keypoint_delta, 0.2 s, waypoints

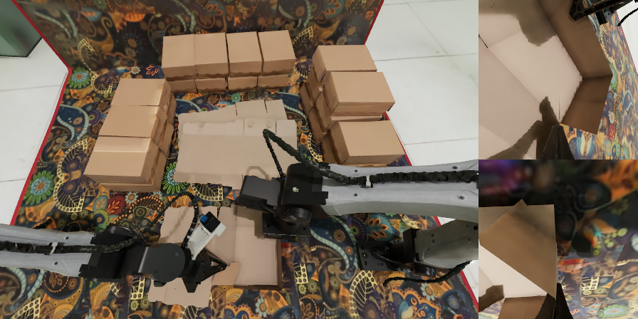R 97 558 77, -1 98 -18, 100 0 -6, 2. L -46 557 6, 77 63 -6, 50 -66 -56, 2. Camera 617, -1 89 45, 100 1 0

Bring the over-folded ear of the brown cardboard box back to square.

R500500500505501501496501501 L499500501497506504501500499
